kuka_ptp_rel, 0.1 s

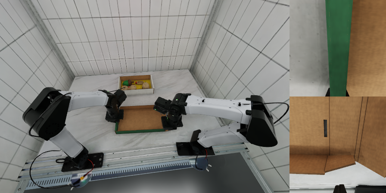R joints 59 67 44 -66 2 54, 107 -173 69, 3 -1 -100, -3 -100 1, 0. L joints -38 94 54 -48 0 -35, 213 136 20, 2 -1 -100, -6 -100 1, 8. Camera -164 -1 675, 66 -7 -75, -11 -99 0

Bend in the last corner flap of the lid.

R: PTP_REL {A1 -0.62, A2 1.05, A3 -1.41, A4 2.52, A5 0.13, A6 -0.54}
L: GRIP(0.0)
